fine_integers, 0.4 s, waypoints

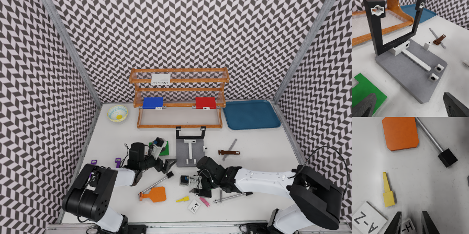R 169 10 40, 8 58 -81, 100 -3 7, 28. L 318 112 74, 50 -77 -40, -77 -60 21, 93. Camera -104 64 875, 64 1 -77, -1 -100 -2
16938,985,3991,-19013,-18840,-6853,2816,31775,11194,7402,20420,-8274,11802,9320

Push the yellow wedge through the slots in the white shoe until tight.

14868,2462,5014,-17374,-19963,-5855,2750,31775,11193,7403,20420,-8275,11802,9320
